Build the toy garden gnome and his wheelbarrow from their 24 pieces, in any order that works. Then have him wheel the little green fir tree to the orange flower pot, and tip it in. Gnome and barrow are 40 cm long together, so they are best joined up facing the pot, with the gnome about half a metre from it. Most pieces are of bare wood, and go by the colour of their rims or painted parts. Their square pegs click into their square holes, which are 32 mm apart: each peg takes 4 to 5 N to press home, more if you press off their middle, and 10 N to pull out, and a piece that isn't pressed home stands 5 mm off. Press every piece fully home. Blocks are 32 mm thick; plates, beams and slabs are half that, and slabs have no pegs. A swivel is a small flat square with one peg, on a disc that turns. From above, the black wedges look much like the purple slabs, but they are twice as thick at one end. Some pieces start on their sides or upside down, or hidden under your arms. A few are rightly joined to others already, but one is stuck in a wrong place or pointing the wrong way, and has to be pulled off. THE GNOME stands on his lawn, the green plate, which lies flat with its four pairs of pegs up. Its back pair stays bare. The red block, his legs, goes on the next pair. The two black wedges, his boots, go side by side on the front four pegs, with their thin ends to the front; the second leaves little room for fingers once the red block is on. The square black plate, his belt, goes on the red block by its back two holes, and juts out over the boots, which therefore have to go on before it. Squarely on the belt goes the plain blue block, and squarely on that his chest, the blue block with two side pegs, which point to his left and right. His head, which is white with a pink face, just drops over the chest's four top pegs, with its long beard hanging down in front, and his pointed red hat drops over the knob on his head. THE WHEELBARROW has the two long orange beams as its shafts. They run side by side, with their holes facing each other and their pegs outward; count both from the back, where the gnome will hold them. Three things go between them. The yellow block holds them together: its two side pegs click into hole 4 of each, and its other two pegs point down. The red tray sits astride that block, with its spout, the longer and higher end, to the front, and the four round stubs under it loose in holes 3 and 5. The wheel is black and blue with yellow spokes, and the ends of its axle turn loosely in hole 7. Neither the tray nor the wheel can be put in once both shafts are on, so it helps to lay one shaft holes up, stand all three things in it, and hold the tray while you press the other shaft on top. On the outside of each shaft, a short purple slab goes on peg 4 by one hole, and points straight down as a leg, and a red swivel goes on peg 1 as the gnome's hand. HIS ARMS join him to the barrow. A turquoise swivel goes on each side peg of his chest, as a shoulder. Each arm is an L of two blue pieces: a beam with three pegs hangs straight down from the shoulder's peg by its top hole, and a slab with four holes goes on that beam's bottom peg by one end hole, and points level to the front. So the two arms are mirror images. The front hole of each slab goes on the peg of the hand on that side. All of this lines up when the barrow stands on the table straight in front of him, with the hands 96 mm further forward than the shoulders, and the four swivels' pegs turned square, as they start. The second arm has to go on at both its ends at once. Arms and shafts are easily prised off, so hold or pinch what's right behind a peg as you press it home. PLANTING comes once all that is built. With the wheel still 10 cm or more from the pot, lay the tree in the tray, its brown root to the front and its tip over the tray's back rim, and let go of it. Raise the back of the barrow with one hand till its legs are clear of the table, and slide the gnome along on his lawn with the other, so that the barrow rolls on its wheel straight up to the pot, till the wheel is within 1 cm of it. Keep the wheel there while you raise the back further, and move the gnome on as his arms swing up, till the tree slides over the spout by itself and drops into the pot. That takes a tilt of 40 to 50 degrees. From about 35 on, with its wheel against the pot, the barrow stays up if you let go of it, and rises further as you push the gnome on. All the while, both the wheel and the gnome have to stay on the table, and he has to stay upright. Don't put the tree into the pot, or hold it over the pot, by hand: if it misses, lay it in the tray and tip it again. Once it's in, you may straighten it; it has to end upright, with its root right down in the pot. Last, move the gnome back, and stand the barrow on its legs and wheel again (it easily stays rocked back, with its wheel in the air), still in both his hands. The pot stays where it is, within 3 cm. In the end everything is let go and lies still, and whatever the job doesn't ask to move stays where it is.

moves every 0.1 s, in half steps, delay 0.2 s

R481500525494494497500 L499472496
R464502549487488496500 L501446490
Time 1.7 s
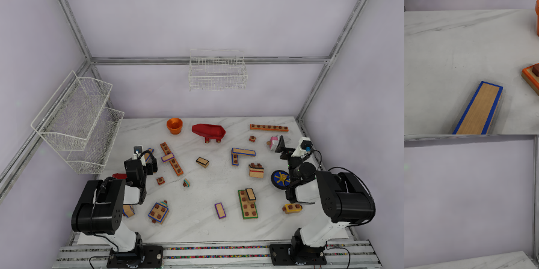C549 R607664390514479597599506487095 L435698385485537592599510512094

R448498569483484492500 L500418488
R455496556487486494500 L501426494
R448504553483486490500 L499438492
R443508556478484489500 L500450486492500499500
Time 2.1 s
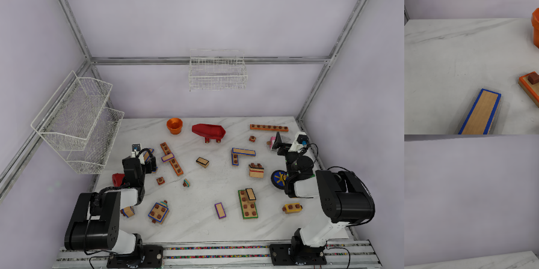C549 R603663397510483598599505491095 L436689383485535593599510512094

R430500567478480489500 L498436482492500499500
R446500549483484490500 L496442488
R443504544478484489500 L498442500492498499500
R435510543474482487500 L497450506484498498500
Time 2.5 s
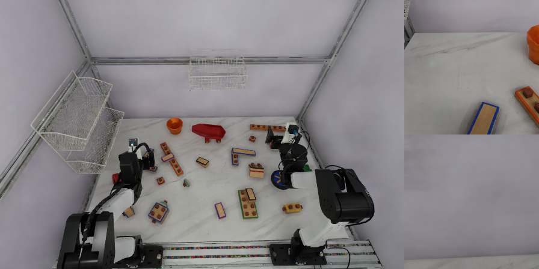C549 R595662406501490600600501499095 L436679382485535593599510512094

R420496551476478487500 L498434512483500496500
R436492538483482490500 L499444508488500498500
R435496531480482488500 L499448504485500496500
R431500527476480487500 L499448504479500495500
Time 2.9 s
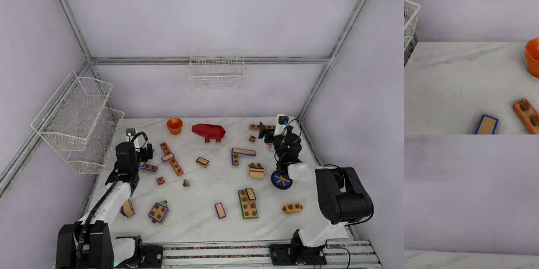C549 R585661412493500600600497507095 L436668385485538591599511512094

R413488529476476485500 L497430510477500495500
R404478522476472483500 L499424506477502495500
R405484512474472483500 L499438494471502494500
R410492506471472481500 L500450484467502492500
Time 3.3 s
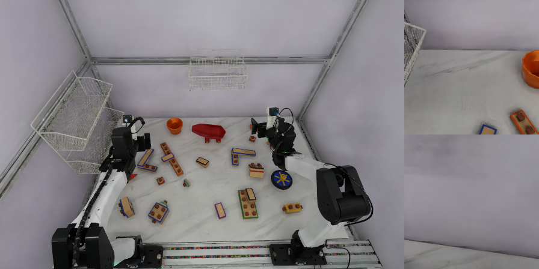C549 R575657417483509598598493517095 L435655388486543589599510511094

R412492493471472481500 L503450473467502492500
R411488485471472481500 L503452461465502492500
R413488479471472481500 L504454453465502492500
R417484468471472481500 L503458443467500492500
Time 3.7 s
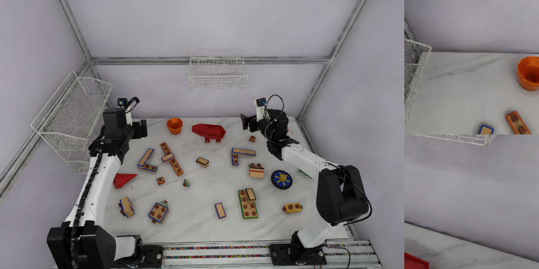C549 R561652418472521594594489531095 L435641388487551585599509509094

R422484460471472481500 L504464435464500490500
R425486453473472481500 L505468429464500490500
R430486442473472481500 L506470423466500490500
R433486436473472481500 L507478414467500492500
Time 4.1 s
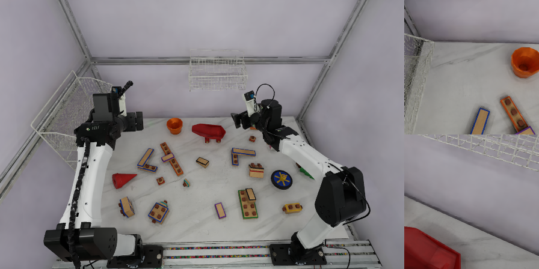C549 R548645414462533586589486544095 L436629383489560579599508508094

R437484432473470481500 L506482408467500492500
R457492449480478486500 L505496429471500494500
R463494444480478486500 L504512453477500495500
R465496434480478484500 L502526471481500494500
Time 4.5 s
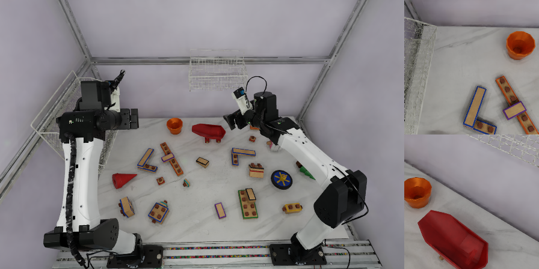C549 R538639405454544577581485557095 L437620373491568573600506506094

R456480423480474484500 L500524484487500496500
R464478438487478490500 L499512492494498497500
R471480435487478490500 L499506494
R479490428482478488500 L501506494
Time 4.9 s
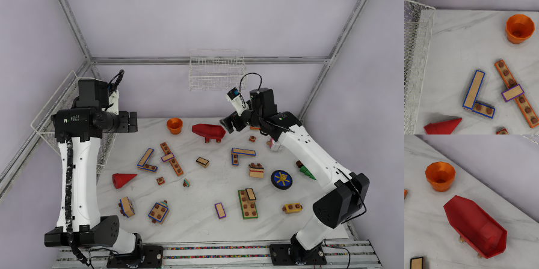C549 R532635395449553567573486567095 L437621369492573568600505506094

R475480418482476486500 L499506494
R475478433487478490500 L499506494
R482488438489482491500 L499506496
R489502445487484492500 L499506496
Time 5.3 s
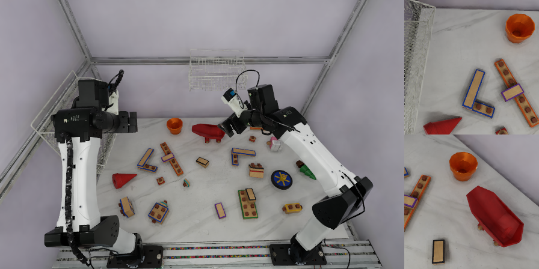C549 R529632387447560560567487573095 L437621369492573568600505506094

R491502449489484491500 L499506496
R492488453493486495500 L499506496
R491482461496486497500 L499506496
R491484465496488497500 L499506496
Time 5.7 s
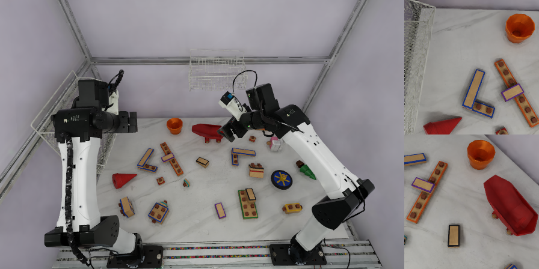C549 R528632380446565553562488577095 L437621369492573568600505506094

R492482469498488498500 L499504496
R490488471498490498500 L499502496
R488492473496490499500
R488488473498490498500
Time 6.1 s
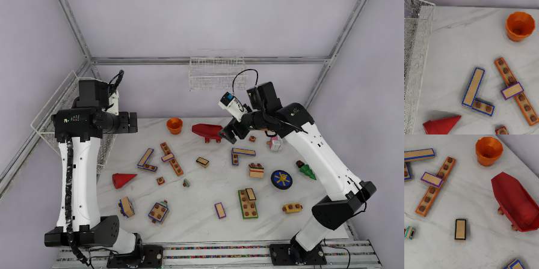C549 R528630376446567550559489580095 L437622369492574567600505506094

R489486479500492500500
R490492485500492500500
R493496489498494500500
R493494493500494502500
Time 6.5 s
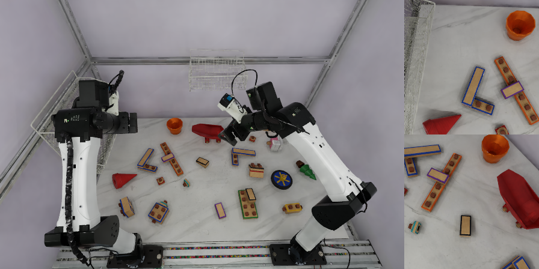C549 R528629373445569548558489581095 L437622368492574567600505506094

R491492493500494502500
R491490495500494502500
R491490495
R491490495502494502500
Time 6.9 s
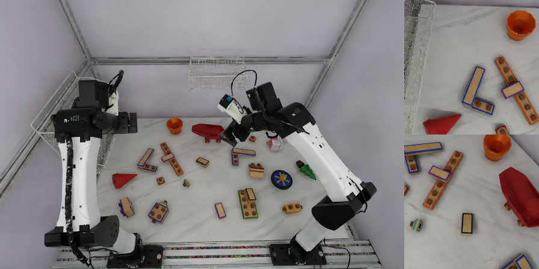C549 R528630372446569547557489581095 L437622368492574567600505507094

R491494495
R492494497
R492494497
R491494495
R491494495
R492494497
R492494497
R491494495
R491494495
R492494497
R492494497
R492494497
R491494495
R491494495
R492494497
R492494497
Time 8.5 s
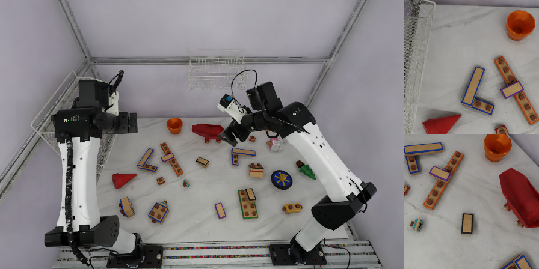C549 R528629372445569547557489582095 L437622368492574567600505507094

R492494497
R508494503500502502500 L531502494499506494500
R523494507498508502500 L561506488499512490500
R540492513498514502500 L583508483498514486500
R550492514496518502500 L593510474498516482500
R558490513496522502500 L591510468495514480500
R558490509496522502500 L584510467495512480500
